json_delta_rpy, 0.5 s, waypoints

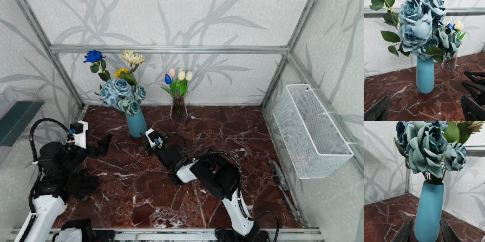R 387 97 198, 75 63 20, 62 -77 13, 33. L 320 262 281, 93 -33 -15, -33 -94 0, 95. Camera -115 -63 885, 64 0 -77, 0 -100 0

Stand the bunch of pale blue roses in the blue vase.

{"right": {"position": {"x": -8.0, "y": -10.0, "z": 16.0}, "rotation": {"roll": 0.2, "pitch": 0.8, "yaw": -0.8}}, "left": {"rotation": {"roll": -0.2, "pitch": -0.1, "yaw": -0.3}}}
